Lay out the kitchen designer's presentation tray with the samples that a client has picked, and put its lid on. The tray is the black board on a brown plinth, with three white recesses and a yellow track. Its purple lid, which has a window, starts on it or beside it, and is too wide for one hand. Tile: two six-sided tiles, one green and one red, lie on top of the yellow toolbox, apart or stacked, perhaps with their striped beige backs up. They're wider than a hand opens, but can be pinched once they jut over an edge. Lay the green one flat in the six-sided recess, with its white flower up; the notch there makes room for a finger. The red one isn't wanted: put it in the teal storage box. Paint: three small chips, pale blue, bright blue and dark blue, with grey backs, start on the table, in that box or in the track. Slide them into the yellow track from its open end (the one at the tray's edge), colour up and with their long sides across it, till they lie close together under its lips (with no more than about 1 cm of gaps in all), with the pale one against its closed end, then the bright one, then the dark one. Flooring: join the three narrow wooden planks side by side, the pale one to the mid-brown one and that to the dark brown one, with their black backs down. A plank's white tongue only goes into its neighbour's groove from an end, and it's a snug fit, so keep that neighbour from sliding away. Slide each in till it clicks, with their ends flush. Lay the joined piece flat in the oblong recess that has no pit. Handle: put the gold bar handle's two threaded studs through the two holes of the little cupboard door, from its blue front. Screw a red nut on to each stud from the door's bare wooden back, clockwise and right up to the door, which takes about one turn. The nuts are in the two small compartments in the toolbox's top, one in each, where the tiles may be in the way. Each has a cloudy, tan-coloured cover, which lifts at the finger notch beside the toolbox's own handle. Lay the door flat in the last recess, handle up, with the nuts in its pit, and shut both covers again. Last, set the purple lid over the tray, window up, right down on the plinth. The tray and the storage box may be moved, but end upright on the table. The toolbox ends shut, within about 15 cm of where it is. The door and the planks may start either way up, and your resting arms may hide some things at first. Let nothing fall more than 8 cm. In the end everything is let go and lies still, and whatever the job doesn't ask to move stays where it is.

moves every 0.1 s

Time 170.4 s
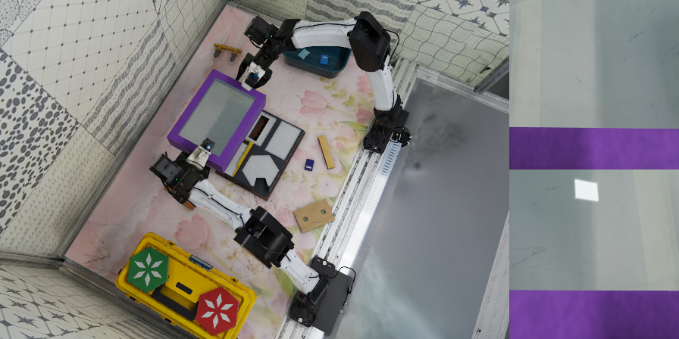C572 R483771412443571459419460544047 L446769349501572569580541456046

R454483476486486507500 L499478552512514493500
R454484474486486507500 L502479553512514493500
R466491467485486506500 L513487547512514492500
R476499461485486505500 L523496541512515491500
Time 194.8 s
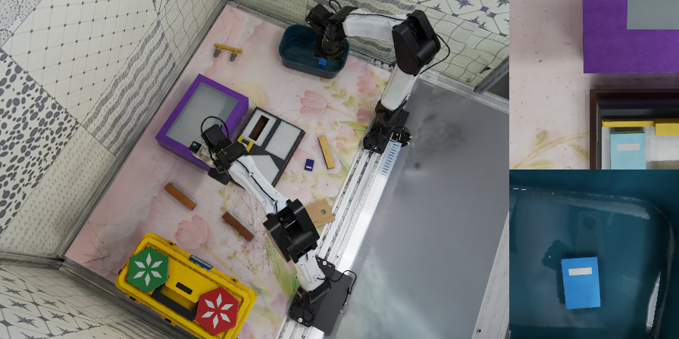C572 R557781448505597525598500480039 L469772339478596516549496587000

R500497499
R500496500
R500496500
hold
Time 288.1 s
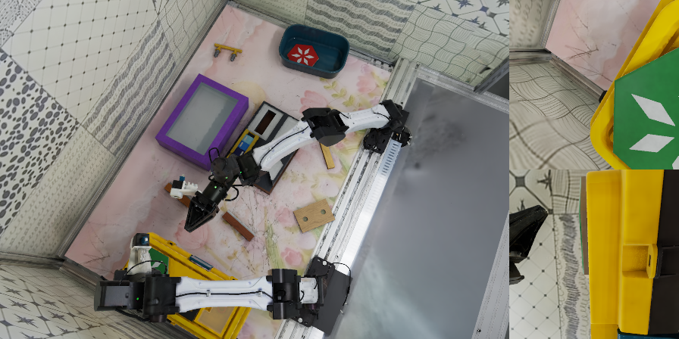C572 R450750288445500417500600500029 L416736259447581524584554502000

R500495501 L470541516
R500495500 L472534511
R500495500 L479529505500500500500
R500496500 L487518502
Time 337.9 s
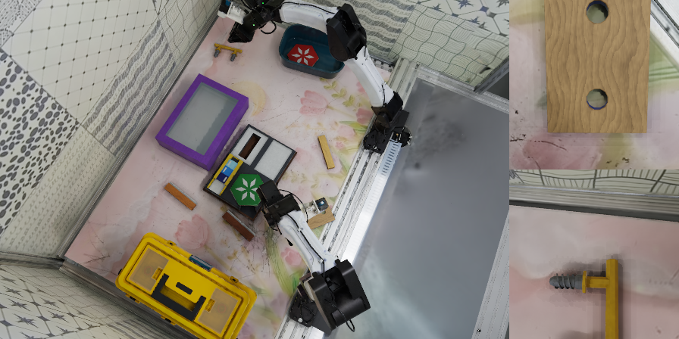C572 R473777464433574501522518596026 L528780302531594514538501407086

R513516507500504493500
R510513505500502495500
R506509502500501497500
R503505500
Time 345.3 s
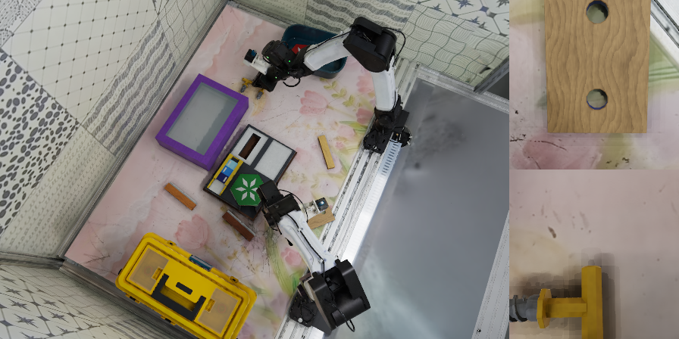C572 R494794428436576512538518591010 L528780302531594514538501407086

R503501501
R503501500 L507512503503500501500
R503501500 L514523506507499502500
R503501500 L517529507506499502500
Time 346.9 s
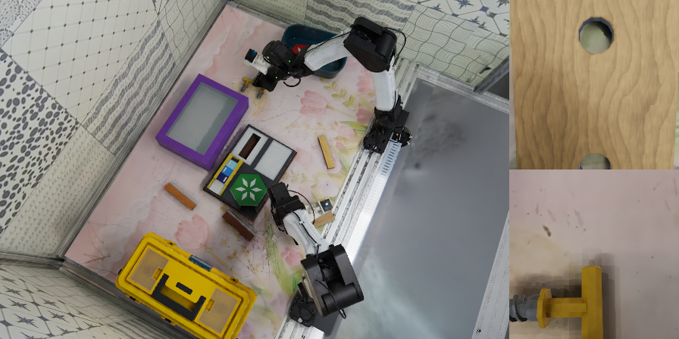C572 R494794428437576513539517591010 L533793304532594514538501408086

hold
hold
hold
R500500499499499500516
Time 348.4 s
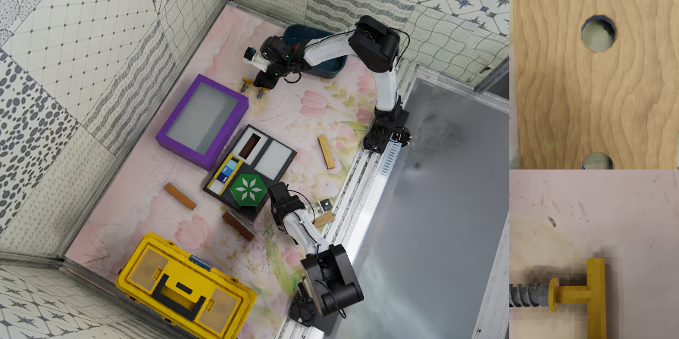C572 R495789428444582510539516591024 L533793304531594514538501408086

R495476502493495485500
R502488499490495481500
R509501497488495477500
R514508494486495475500
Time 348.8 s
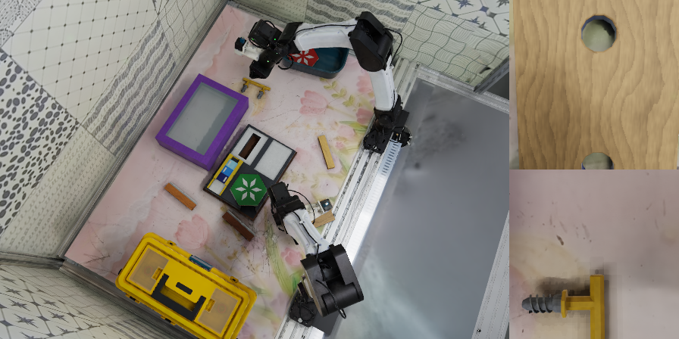C572 R493782430458591504539515591024 L533793304531594514538501408086

R514506493486495474500
R513501492486495475500
R513498492486495476500
R515499491485495476500
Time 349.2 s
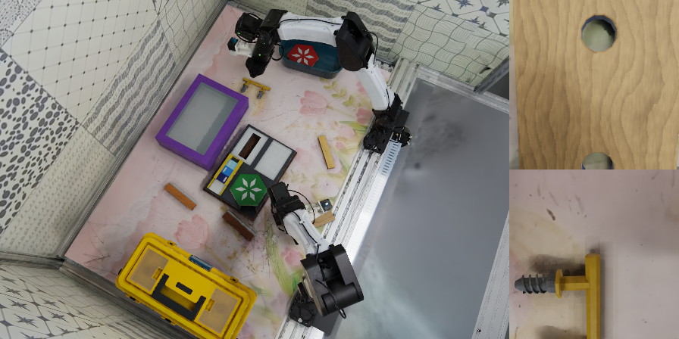C572 R494781430480598493539514591024 L533793304531594514538501408086

R515501491488496482500
R515503491491498488500
R513503490493499493500
R505501494495499497500
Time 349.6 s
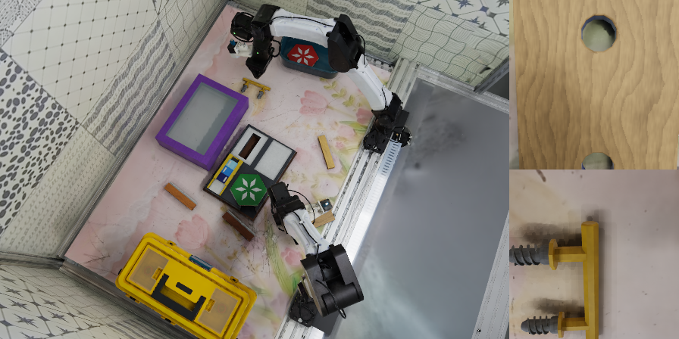C572 R498781429493599487540515591024 L533793304531594514538501408086

R498501497497499500500
R495501499
R494502500
R495502500
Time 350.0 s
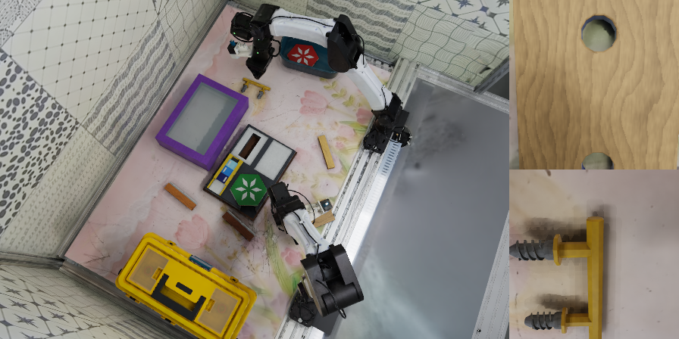C572 R498781428494599485539516591024 L533793304531594514538501408086

R497502500
R498501501
hold
hold
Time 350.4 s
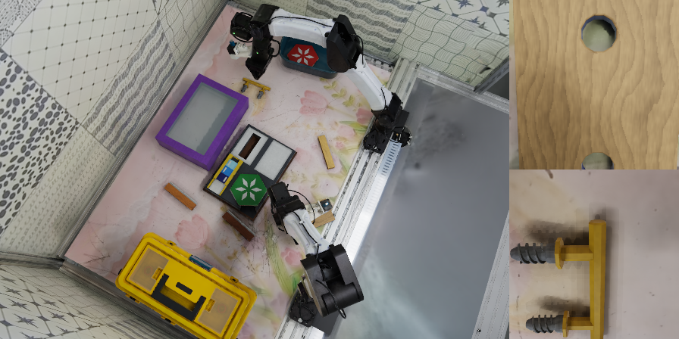C572 R498781428493598484539517591024 L533793304531594514538501408086

hold
R494512500501501502500
R489525500502501503500
R490532499502501502500
R492534499
R495529498500501499500
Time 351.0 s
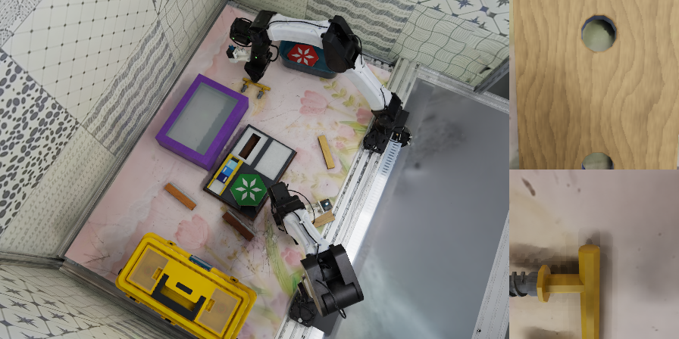C572 R496788429492598485539517591024 L533793304531594514538501408086

R498525497
R500517496
R501510495
R500506496
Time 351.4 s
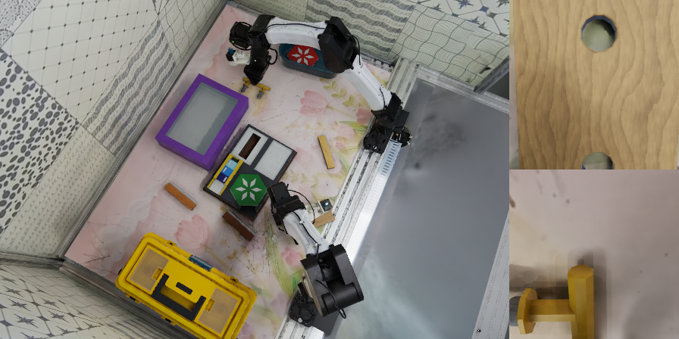C572 R496793429492598485539517591024 L533793304531594514538501408086

R501505496
R502505495
R502506495
R502504495
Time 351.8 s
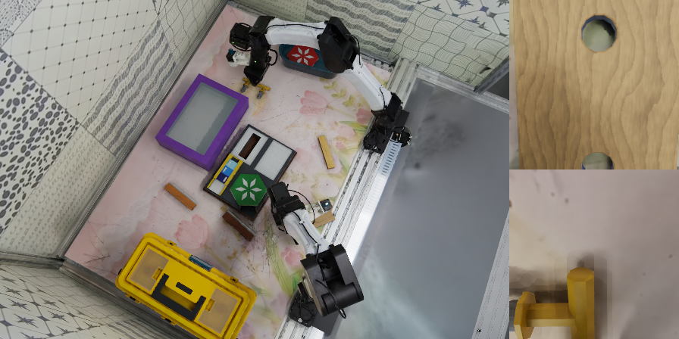C572 R496794429492599485539517590024 L533793304531594514538501408086

R501502497
hold
hold
hold
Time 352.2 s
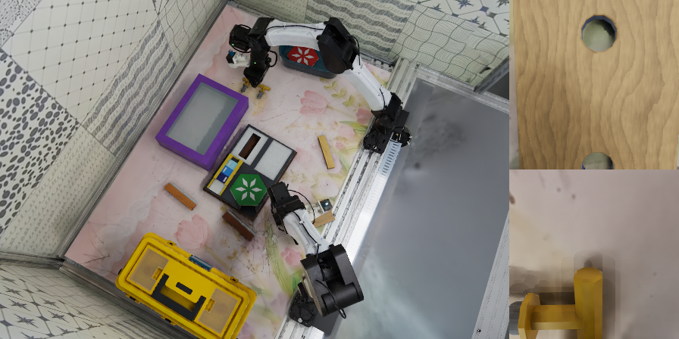C572 R496794428492599485539517590024 L533793304531594514538501408086

hold
R501499501500500499476 L500500500500500499460
R501499501500500499476 L500500500500500499460
R500499501500500499491 L500500500500500500460
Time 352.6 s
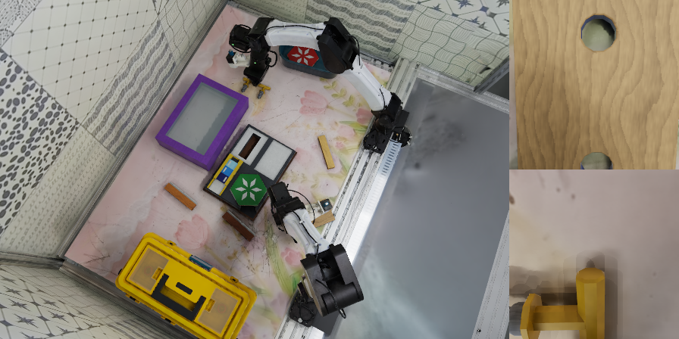C572 R496794428492599485540517590010 L533793304531594514538501408075

R499499502500500500491 L500500500500500500460
R499499501500500500491 L500500500500500500460
R500487501 L499488500500499499490
R501475500 L499475500500498499490
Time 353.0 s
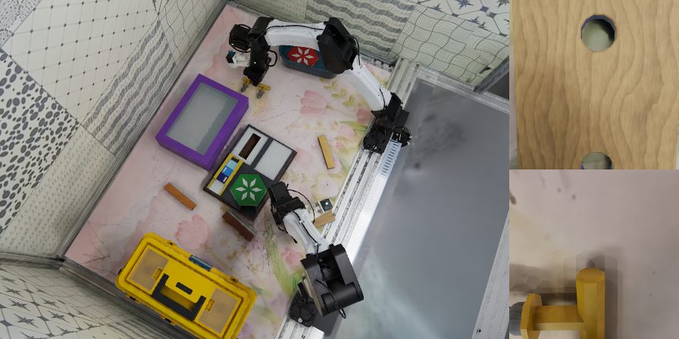C572 R496793428493599485540517590010 L533792304531594513538500408075

R513468488499501503491 L496468502502488499490
R527467476498502506491 L494466503504478498490
R540463464497503509491 L492471502503467496490
R535454460498503516491 L491474503503461494490
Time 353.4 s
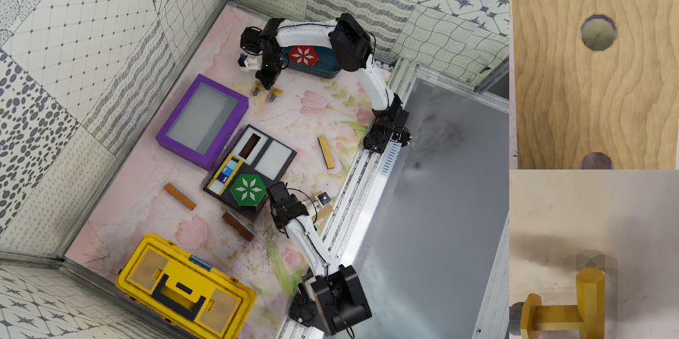C572 R507790422497598481542518589010 L531783305528594522552505414075

R527452460499504522491 L490475506503457493490
R526457459498504522491 L489475507504455493490
R527462458497504521491 L488475507505454493490
R528465458497504520491 L486476507505454493490
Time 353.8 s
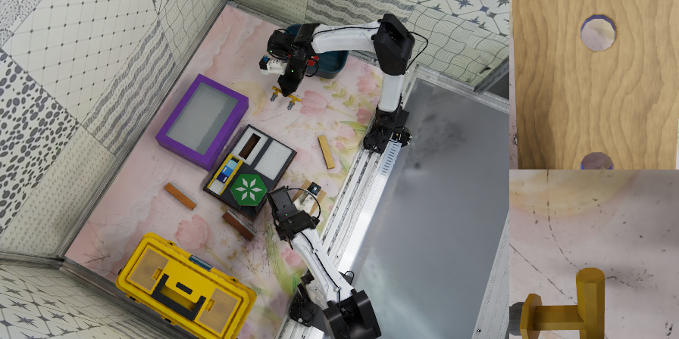C572 R523778407481596480542527587010 L527774306520591537584504446075

R528467457496504520491 L484477507505453494490
R528467457495504519491 L482477508505452495490
R523470458493503519491 L480476509505452496490
R519473458491503519491 L479473511507452497490
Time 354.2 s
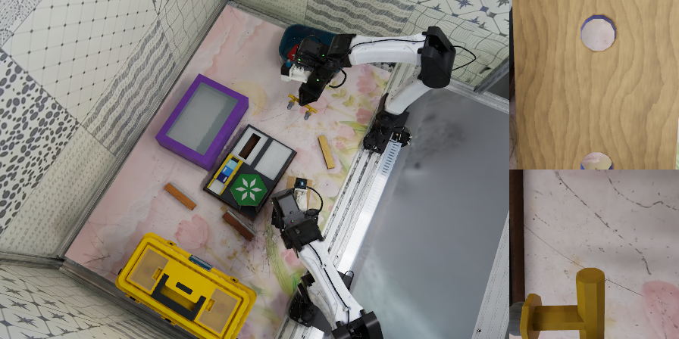C572 R534770395467592478540535585010 L525769306508590544598500482075

R511478458488502519491 L477471512508451498490
R506480458486502519491 L476469512508450498490
R496483460484501520491 L475468512509450499490
R489484460483500521491 L474468511509449499490
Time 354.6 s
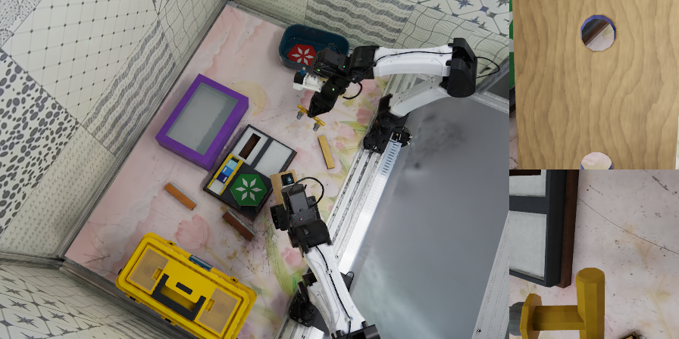C572 R540766381453582468535551578010 L521761309490588546596496529075

R481485461481499522491 L474468509509449499490
R474484460479498523491 L473469508508448499490
R468483459478497524491 L473469507508448500490
R464481458478496525491 L473470505509448500490
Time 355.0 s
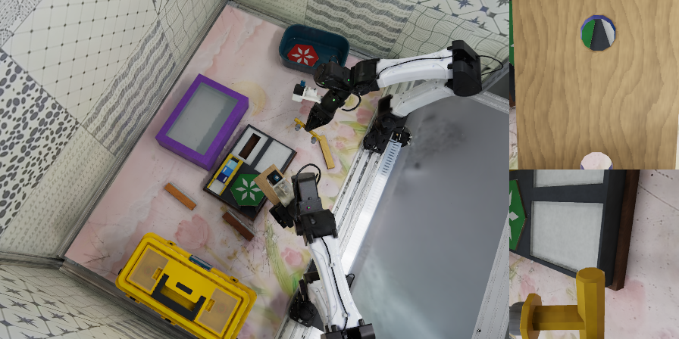C572 R536768369444568453527569567010 L517753311473587540574492567075

R460480455479495524491 L478478502508461502490
R457480454479494523491 L482486499506474503490
R454479451479494523491 L486491497505485504490
R452477450479493523491 L489492500504491504490
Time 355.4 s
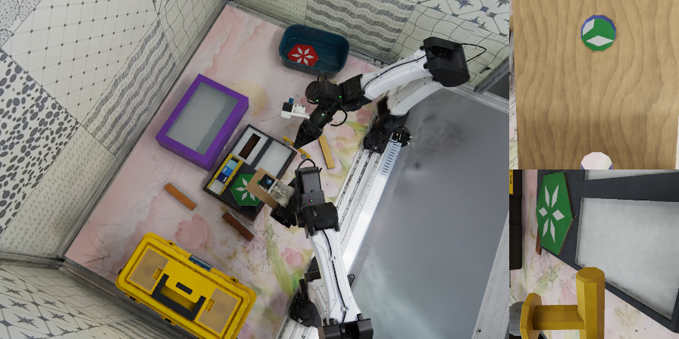C572 R527771355442553438518582554010 L514751311465587534556490582075

R450475447479493523491 L490491502504494505490
R449472446479492523491 L490491503504495505490
R446467444479492523491 L492491504504496504490
R443460444478491525491 L494493504504498503490
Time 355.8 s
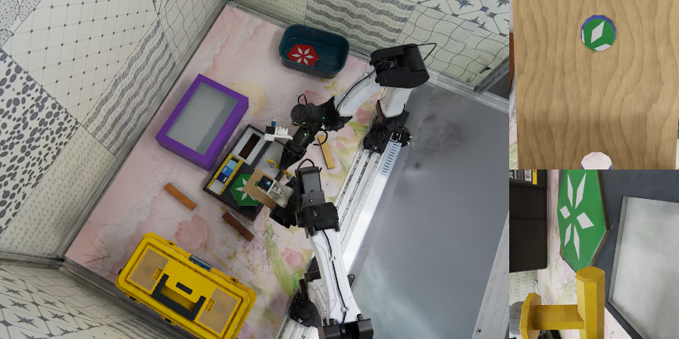C572 R517777340445542428513589543010 L513750310462586534553490584075

R445459443478491525491 L497494504503499502490
R450462444478490523491 L498497503
R468464462483493519491 L500498501
R483464480488496516491
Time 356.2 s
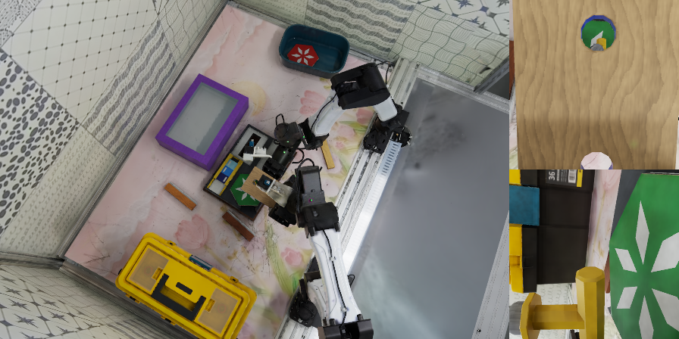C572 R501776323447522418500597526010 L512749311460585535552489585075

R495464494492498514491
R497469497495498512491
R498473497496498511491
R498475497497498510491
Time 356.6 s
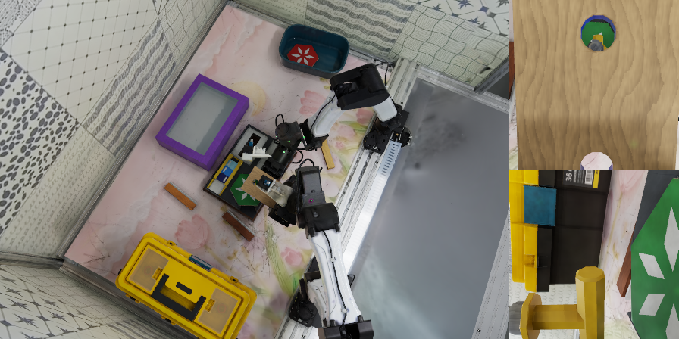C572 R500773322447517417496597523010 L512749311460584536552489585075

R498477498497499510491
R498481499498499508491
R498484499498500506491
R499489500499500504491
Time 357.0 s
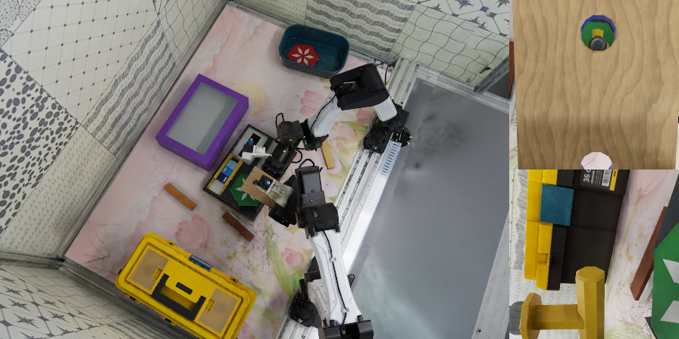C572 R500770322447513416490597521010 L512749311460584536552489585075

R499491500
R499494500
R500498500
hold
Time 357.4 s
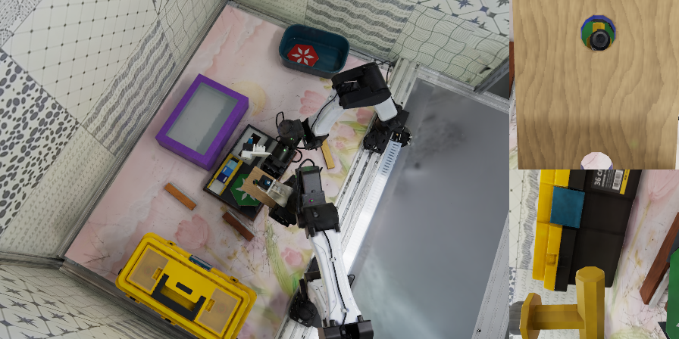C572 R500767322447511416488597520010 L512749311460584536552489585075

R500503500
R500503500
R500503500
R500503500
R500503500
R500503500
R500503500
R500503500
R500502500
R500502500
R500502500
R500502500 L498507503
R500502500 L496512507501499500490
L495517508
L495520508
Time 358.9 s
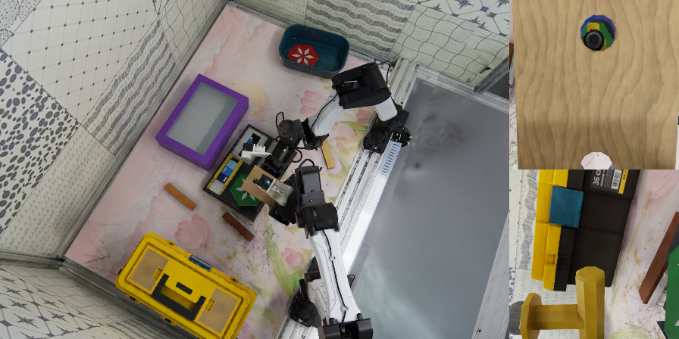C572 R500767322447511416488597520010 L512751313460584537552488585075

L495519507
L496516506
L497512504
L497509503
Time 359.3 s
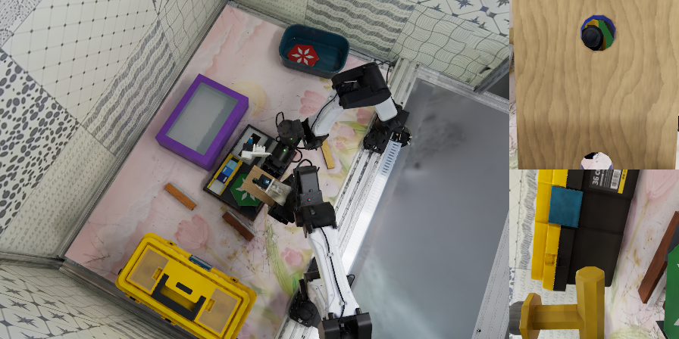C572 R500768322447511416488597520010 L511754314460584537552487585075

L497507502
L497507501
L497508500
L497508499
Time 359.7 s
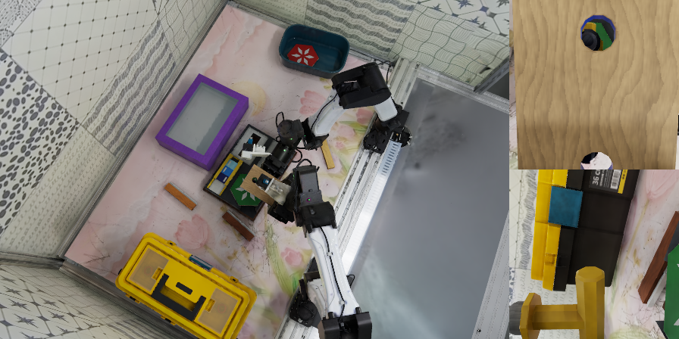C572 R500768322447511416488597520010 L511754314460584537552487585075

L498507499
L499503500
hold
hold
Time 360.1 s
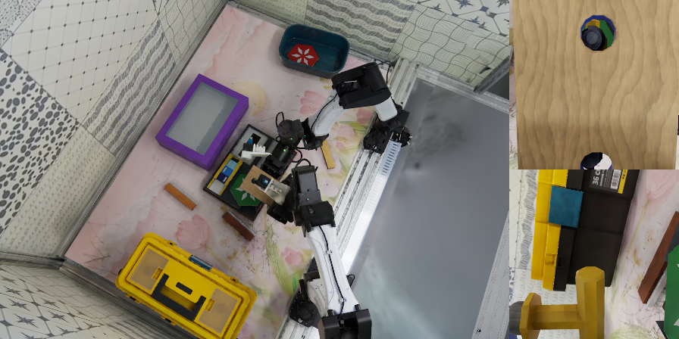C572 R500768322447511416488597520010 L511756314460584536552488585075

hold
hold
L499504499
L499510499
L499511500
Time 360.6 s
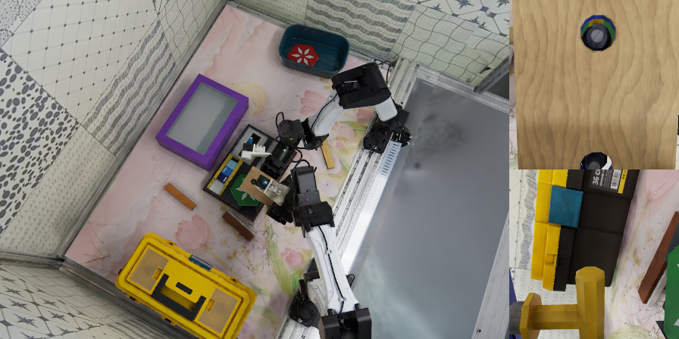C572 R500768322447511416488597520010 L510758314460584536552488585075

L500506501
L505504499
L510506495
L509507495
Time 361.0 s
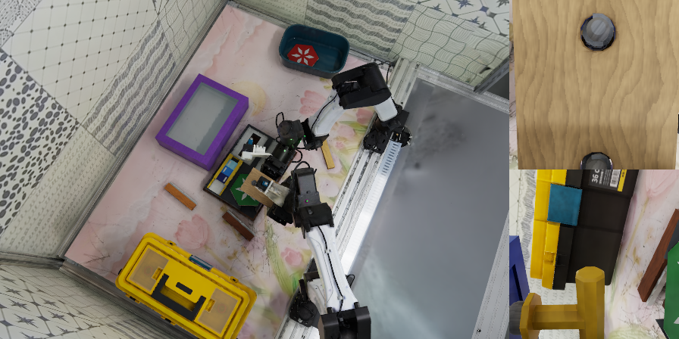C572 R500768321448512415488597520010 L511760314459584536552489585075

L507505496
R498499503 L496502503
R498499503 L486501509
R499499502 L488502510
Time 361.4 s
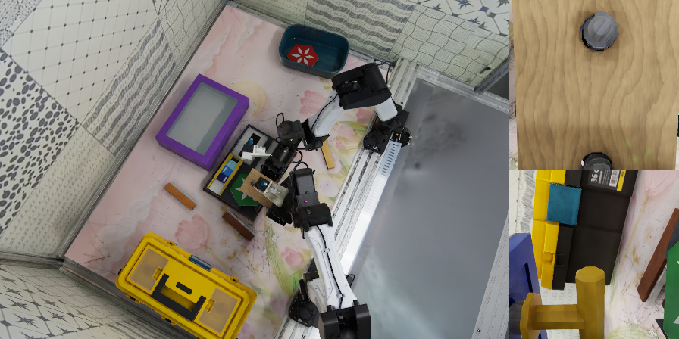C572 R500768321447512416489597521010 L510762314460585535552489585075

L491499509
R502499499 L499498498
R502499499 L504501488
R502499499 L501502490
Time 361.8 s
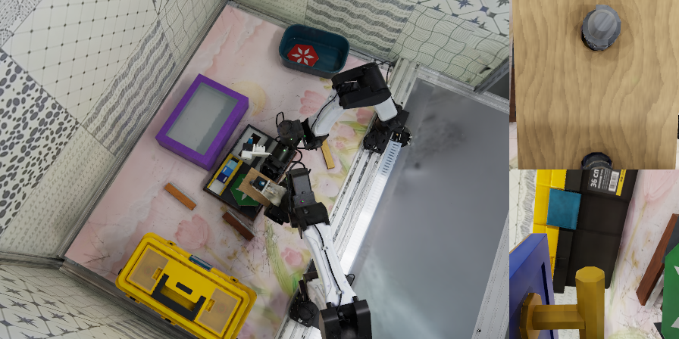C572 R500768322447511416488597521010 L509763315461584537553487584075

R502500499 L496502493
L499502503
L503503510
L505501512
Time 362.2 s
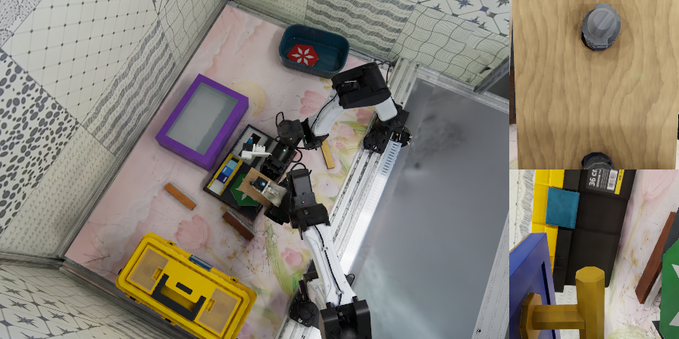C572 R499768322446512416489597521010 L509764316460584537552488584075

L505499509
R502497497 L506498506
R502497496 L505498499
R502497496 L504499496
